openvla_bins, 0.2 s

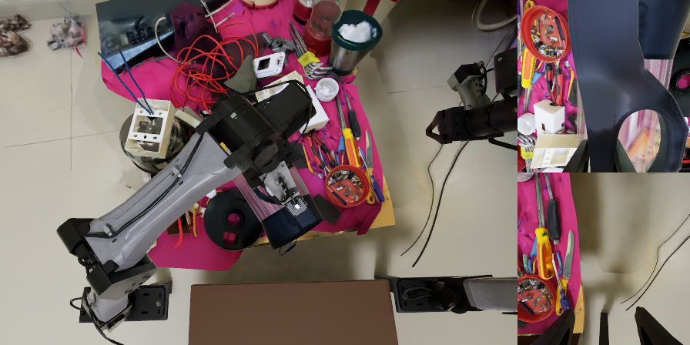R 416 -97 598, -4 0 100, 99 -10 4, 59. L 33 -5 560, 24 22 95, -82 56 8, 23. Camera 730, 1 -29 -96

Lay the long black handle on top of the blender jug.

128 128 128 128 128 128 165 131 128 134 125 124 129 32
